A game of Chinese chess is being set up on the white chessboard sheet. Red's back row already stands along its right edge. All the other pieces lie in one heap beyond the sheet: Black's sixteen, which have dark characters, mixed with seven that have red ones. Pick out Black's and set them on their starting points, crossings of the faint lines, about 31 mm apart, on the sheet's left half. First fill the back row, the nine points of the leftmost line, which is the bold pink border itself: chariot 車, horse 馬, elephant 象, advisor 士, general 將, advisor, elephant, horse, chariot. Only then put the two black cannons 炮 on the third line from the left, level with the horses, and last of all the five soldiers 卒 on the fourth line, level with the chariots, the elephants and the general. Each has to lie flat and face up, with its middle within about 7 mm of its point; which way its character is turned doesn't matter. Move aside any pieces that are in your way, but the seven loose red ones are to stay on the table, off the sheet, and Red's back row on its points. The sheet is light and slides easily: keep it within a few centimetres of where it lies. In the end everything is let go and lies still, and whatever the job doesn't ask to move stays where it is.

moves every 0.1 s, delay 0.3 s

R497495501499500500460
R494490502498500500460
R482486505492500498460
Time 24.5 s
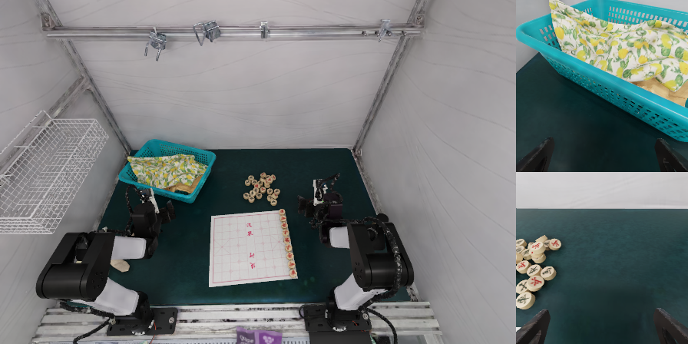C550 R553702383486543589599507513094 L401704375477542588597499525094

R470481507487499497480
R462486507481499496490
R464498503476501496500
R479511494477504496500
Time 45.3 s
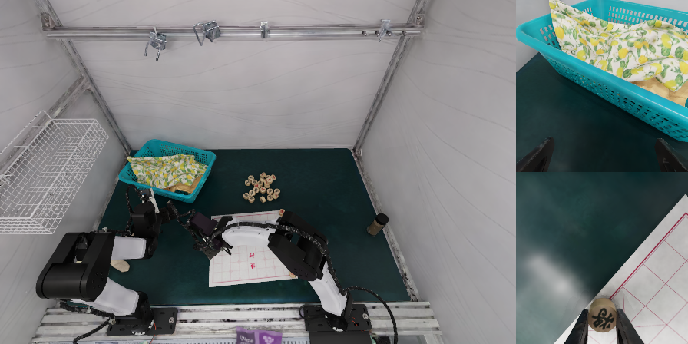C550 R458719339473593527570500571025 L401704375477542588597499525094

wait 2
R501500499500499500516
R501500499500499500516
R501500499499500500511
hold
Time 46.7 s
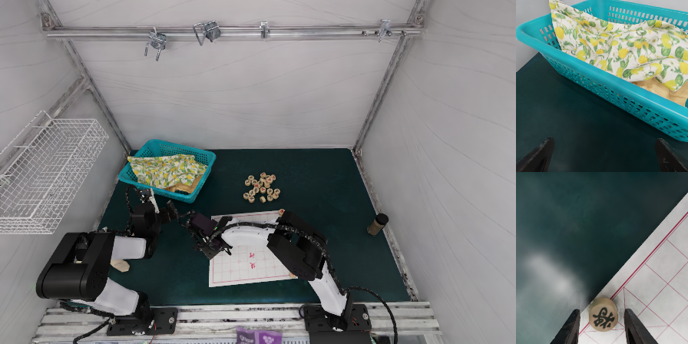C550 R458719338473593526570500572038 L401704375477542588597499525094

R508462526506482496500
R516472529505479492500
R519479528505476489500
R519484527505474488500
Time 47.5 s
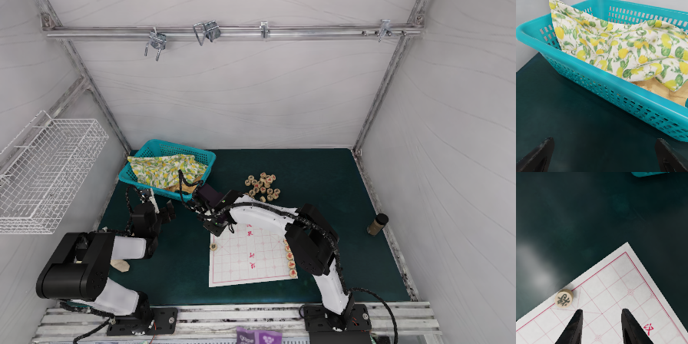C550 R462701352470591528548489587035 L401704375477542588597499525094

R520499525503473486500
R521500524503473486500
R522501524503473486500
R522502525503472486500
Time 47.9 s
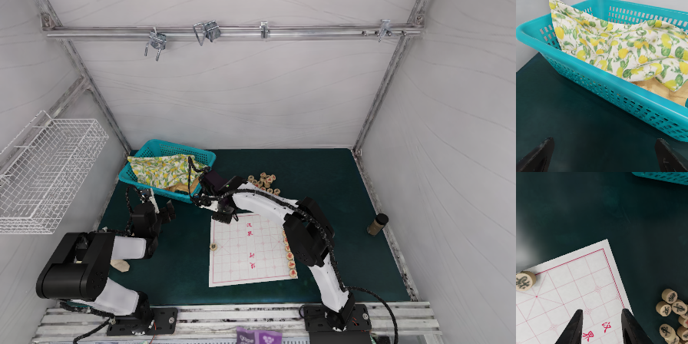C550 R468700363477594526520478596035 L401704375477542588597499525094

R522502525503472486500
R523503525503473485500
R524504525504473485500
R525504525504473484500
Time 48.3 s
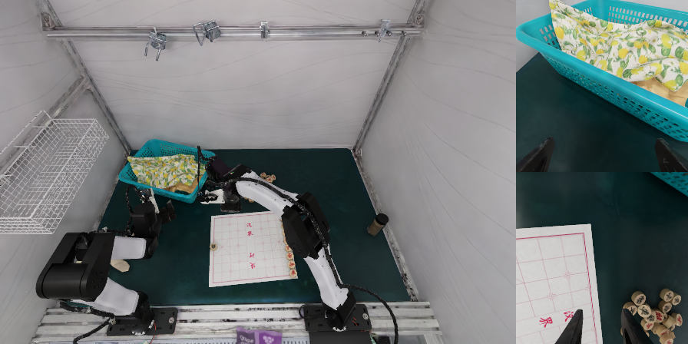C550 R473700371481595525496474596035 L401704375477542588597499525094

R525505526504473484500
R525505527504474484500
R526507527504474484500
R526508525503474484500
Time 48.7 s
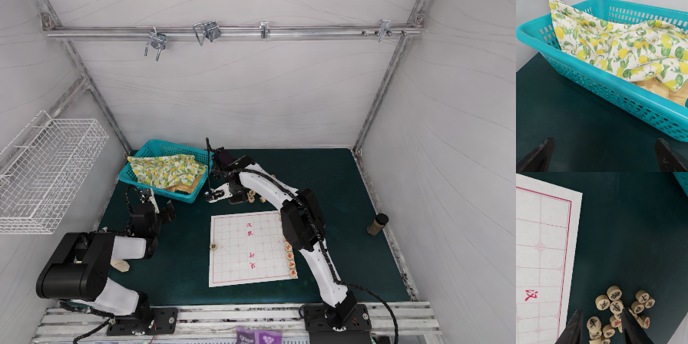C550 R478701380486596525469471591035 L401704375477542588597499525094

R526510525503474483500
R525510524503474484500
R520508516502481487500
R519509513502484489500
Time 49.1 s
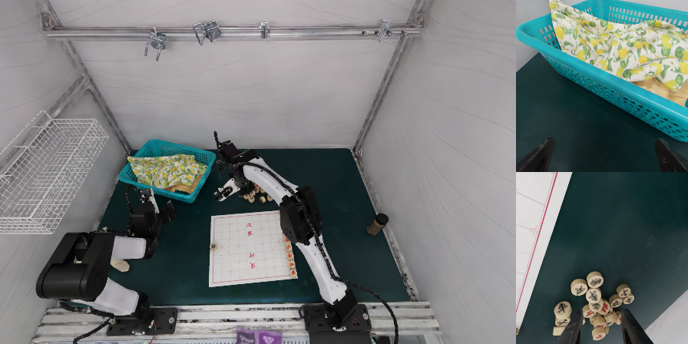C550 R484702390491596528445472578035 L401704375477542588597499525094

R516509511501487491500
R514510512501489492500
R513511513501492493500
R511511510501495494500
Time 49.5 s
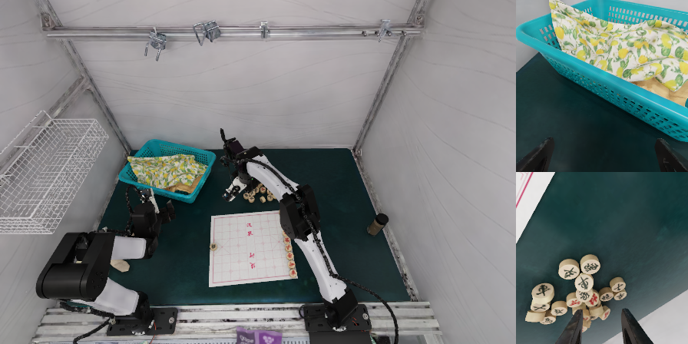C550 R489705395495595530428476565035 L401704375477542588597499525094

R509509507501497495500
R507508505500498496500
R507511504499499497500
R508513503499500497500
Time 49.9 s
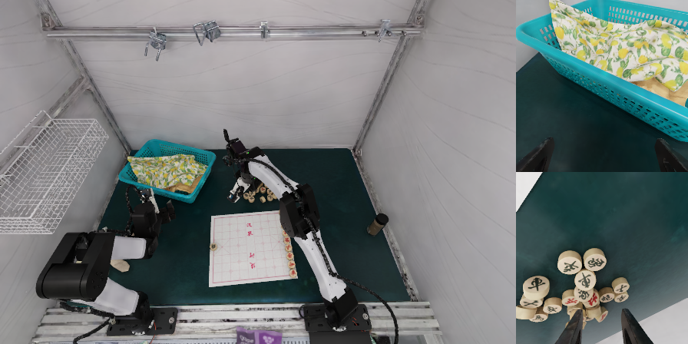C550 R491708398497595530422479558035 L401704375477542588597499525094

R507510503499501497500
R507507502
R506507501499501497500
R506505501
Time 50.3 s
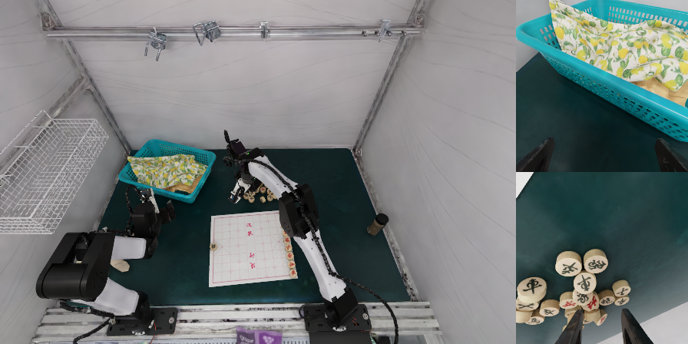C550 R492709399497596529421480557035 L401704375477542588597499525094

R506503502
R506502502
R506502501
R506502500
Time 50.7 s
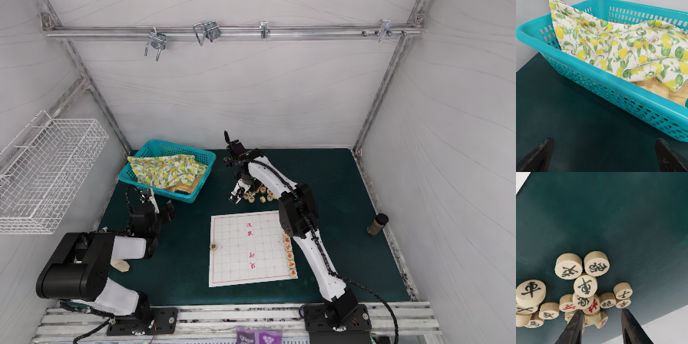C550 R492711399498596529421481558035 L401704375477542588597499525094

R504501499
R502501498
R501501498
hold
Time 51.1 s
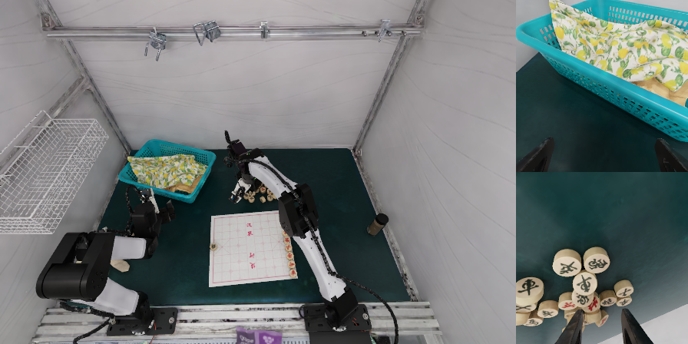C550 R493711400499595530421481558035 L401704375477542588597499525094

hold
hold
R501508498499500499500
R502514496498500499500
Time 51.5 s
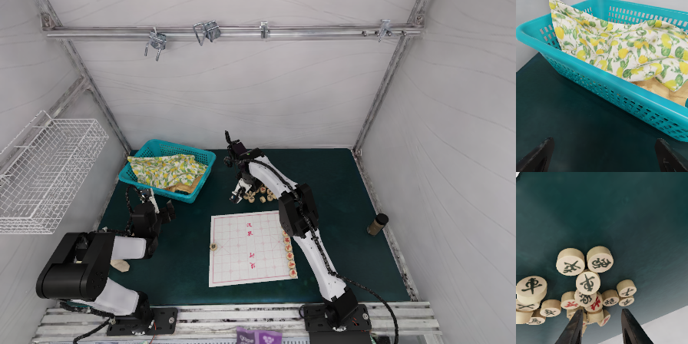C550 R493711399500596529421482558035 L401704375477542588597499525094

R503518495497500498500
R503518496497500498500
R500512500
R500511500
R500511500499500499500
R501512499
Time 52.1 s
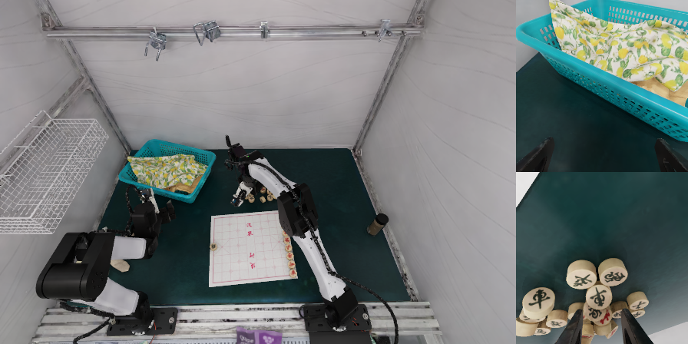C550 R495716398503597525420487559035 L401704375477542588597499525094

R500509500
R499506501500500500500
R499506501
R499505501
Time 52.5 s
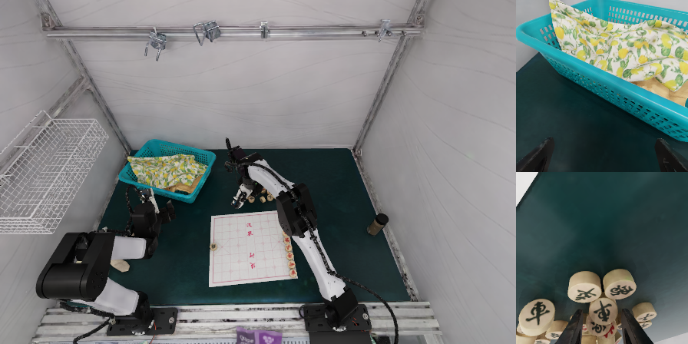C550 R495719397504597524420488559035 L401704375477542588597499525094

R499503502
R499502502
R499502502
R499502502
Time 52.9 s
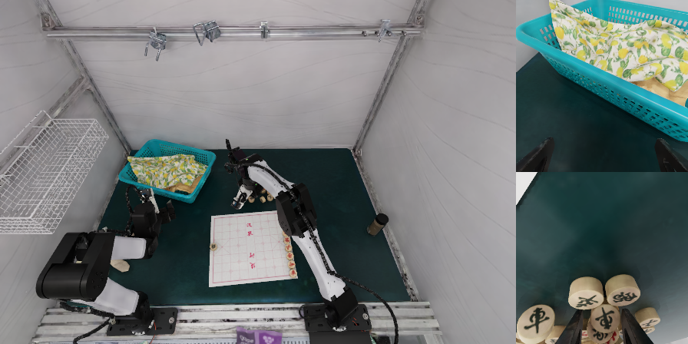C550 R495720397504597523420489559035 L401704375477542588597499525094

R499502501
R499502501
R500502500
hold
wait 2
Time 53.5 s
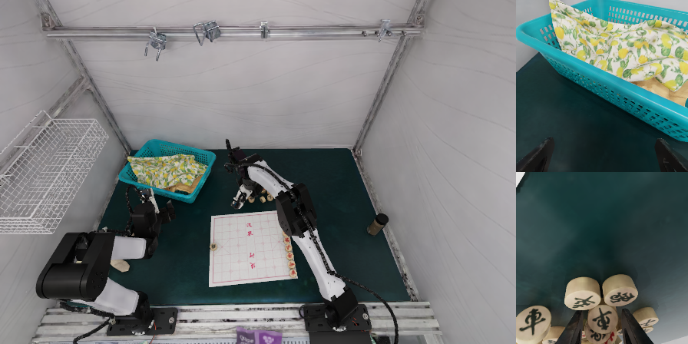C550 R495720397503597524420488559035 L401704375477542588597499525094

hold
hold
R500500500499500500485
R500500500499500500485
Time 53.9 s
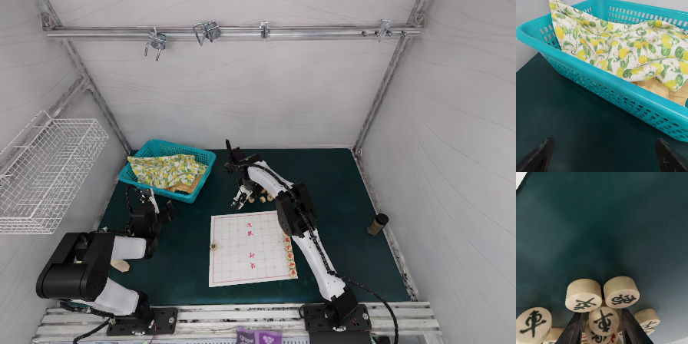C550 R495720397504597524420488559035 L401704375477542588597499525094

R500500500499500500492
R500499499499500500495
R500499499499500500495
R500499499499500500495
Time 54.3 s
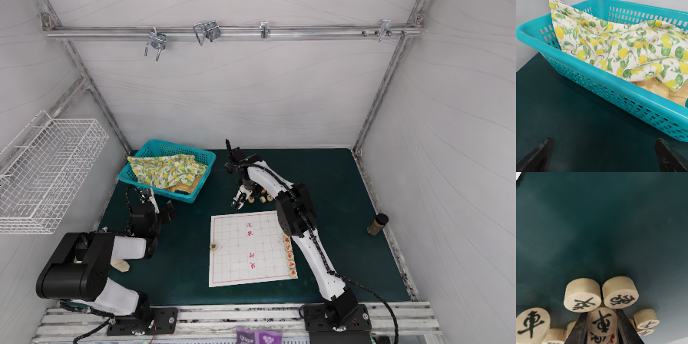C550 R495721398503597524420488559025 L401704375477542588597499525094

R499489501501500501505
R498479503503500502500
R497464505507500504500
R495449507510500506500
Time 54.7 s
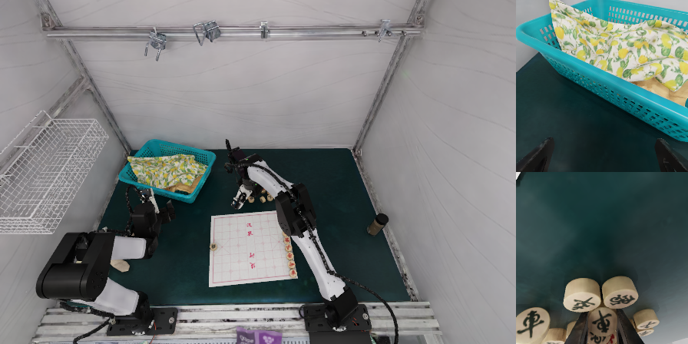C550 R495720398504597524420489559025 L401704375477542588597499525094

R493445501509501507500
R491442497509501507500
R487453481505505508500
R483466467500509509500
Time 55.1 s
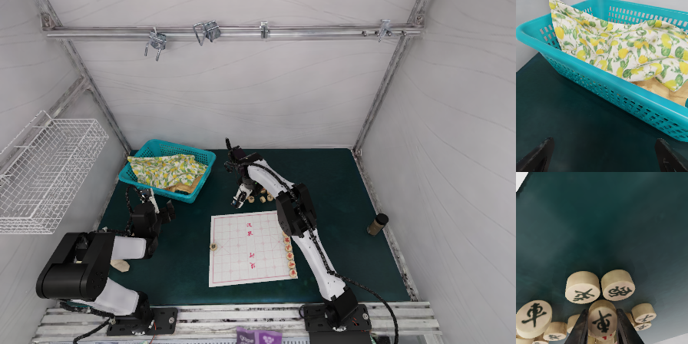C550 R494717398503597525420487559025 L401704375477542588597499525094

R482475466499510509500
R477476465499511511500
R477476463498513513500
R477475460498515514500
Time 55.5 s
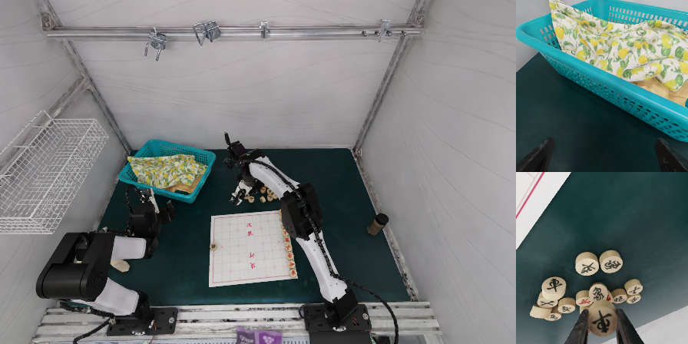C550 R494709393501596527424483562025 L401704375477542588597499525094

R479475472500512513500
R477476471500513514500
R476479469500514514500
R476481461498515515500
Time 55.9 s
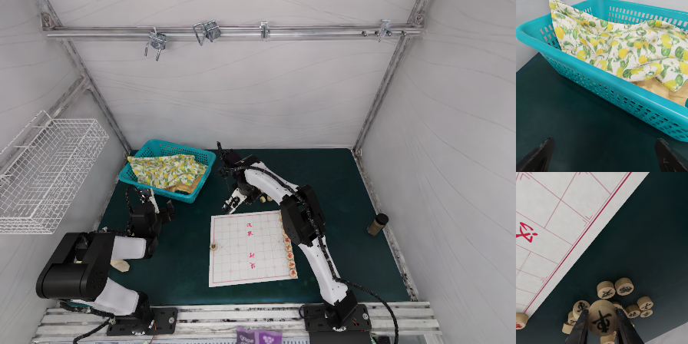C550 R489708380499598520431485571025 L401704375477542588597499525094

R477479471500512513500
R475478471500512515500
R475480470499514515500
R475483461497515515500
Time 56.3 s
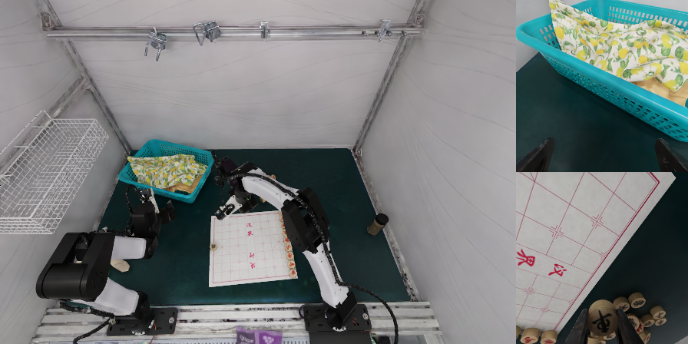C550 R486708369495599516441484579025 L401704375477542588597499525094

R477481470499512514500
R475482469498512515500
R475482468498514515500
R474484461497516516500
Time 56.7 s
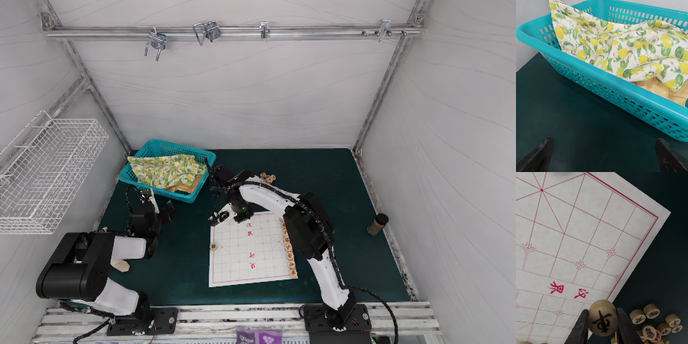C550 R481707359490599513451484586025 L401704375477542588597499525094

R477483470498512514500
R475483469498513515500
R474484469497514516500
R474486461496516517500
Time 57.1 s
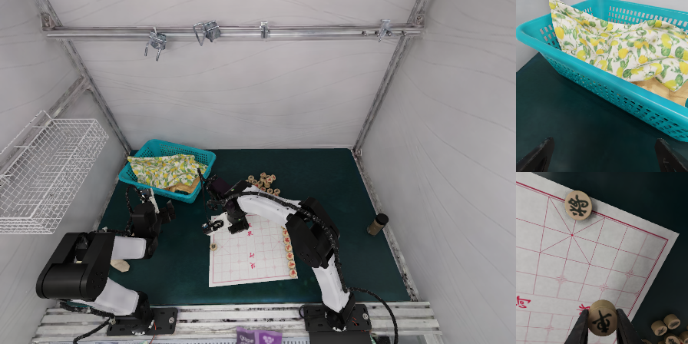C550 R477708348485598510462485591025 L401704375477542588597499525094

R476485469497512515500
R474484470497513516500
R473485469497514517500
R473488462495516518500
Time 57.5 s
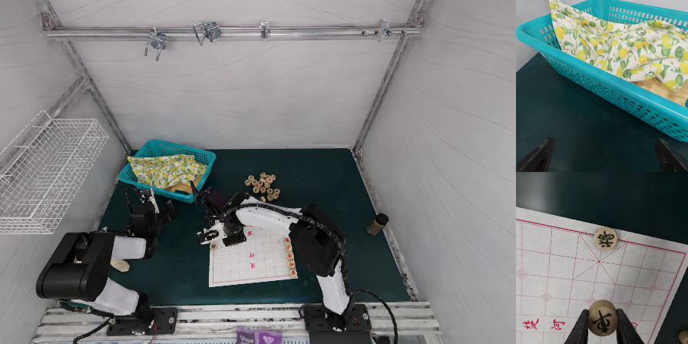C550 R473709337480598507473487595025 L401704375477542588597499525094

R475485469497512516500
R473485470496512517500
R472486470496514518500
R474489467495514518500
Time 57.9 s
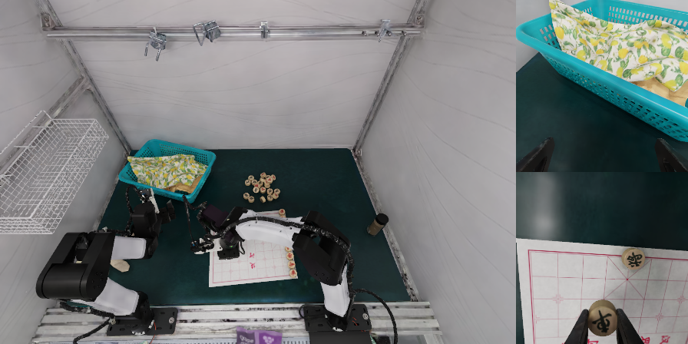C550 R469710325474596505486491599025 L401704375477542588597499525094

R475487472496511516500
R475486478497510516500
R476485483498509515500
R479486483498508514500
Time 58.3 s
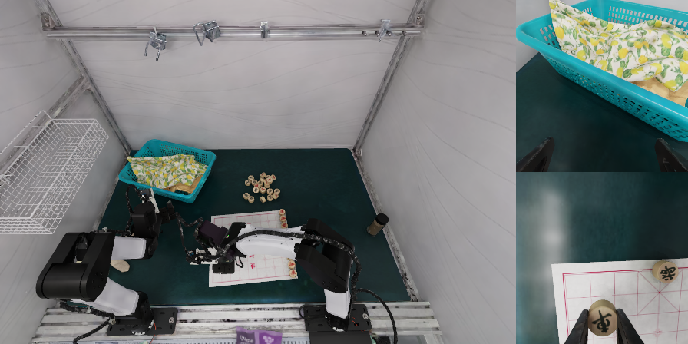C550 R466713316469595505496494600025 L401704375477542588597499525094

R480486484499507514500
R482484489500506513500
R484485494501504511500
R485486498501503510500
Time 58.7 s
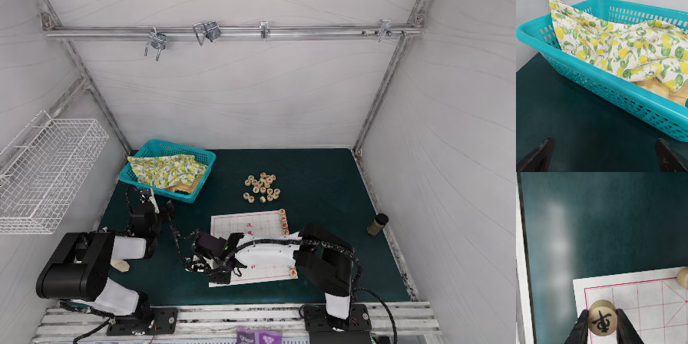C550 R463714311465594504503497600025 L401704375477542588597499525094

R487489498501502509500
R488492497501502507500
R490495496501501506500
R490494496501501506500
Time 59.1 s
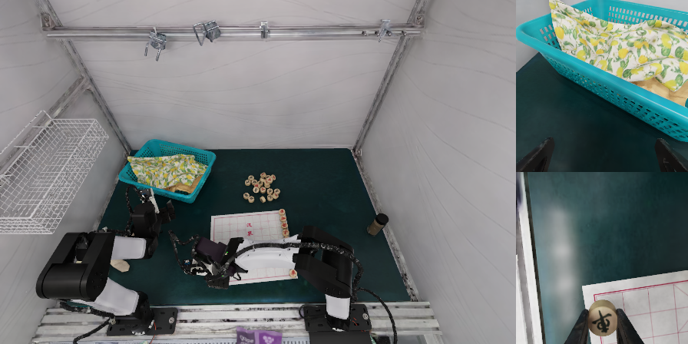C550 R462715309463593504506498600025 L401704375477542588597499525094

R490494498501501506500
R490494498501501506500
R490494498501501506500
R490494498501501506500
